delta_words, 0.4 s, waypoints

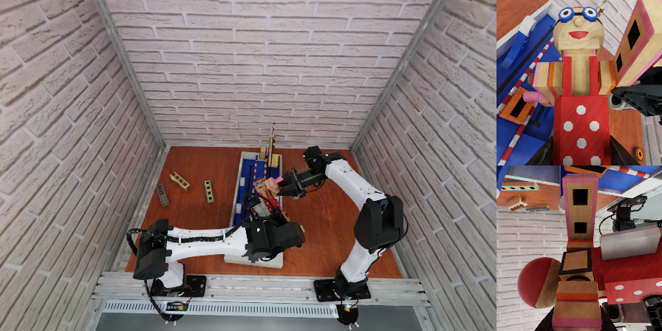R 119 650 407, -91 37 -21, 23 1 -97, 31. L 93 668 325, 18 52 84, 79 -59 19, 46. Camera 890, 1 78 63, 100 -1 0

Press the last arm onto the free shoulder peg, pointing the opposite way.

R left 7 down 12 near 12 tipnear 4 ccw 2 close 31 L right 20 up 27 near 2 tipaway 2 cw 1 tipright 8 close 46
